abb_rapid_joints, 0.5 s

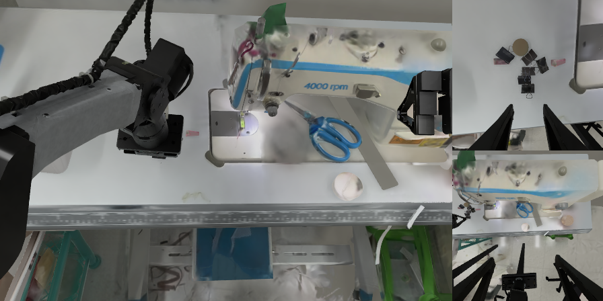R joints -13 78 99 -84 -6 -12, 277 -300 320, 46 -1 -89, -1 -100 0, 93. L joints -28 116 84 -44 -4 -23, 388 55 54, 24 -5 -97, -9 -100 3, 46. Camera 5 2 691, 51 -10 -86, -4 -100 9
T_ROB_R: MoveAbsJ [-13.4,77.7,98.9,-84.0,-5.8,-11.5], vmax, fine, tool0;
T_ROB_R: g_MoveTo 93.2;
T_ROB_L: MoveAbsJ [-28.3,116.2,84.1,-44.0,-4.4,-22.7], vmax, fine, tool0;
T_ROB_L: g_MoveTo 45.8;

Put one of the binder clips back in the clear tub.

T_ROB_L: MoveAbsJ [-28.1,124.1,88.4,-43.9,-4.5,-22.4], vmax, fine, tool0;
T_ROB_L: g_MoveTo 46.5;
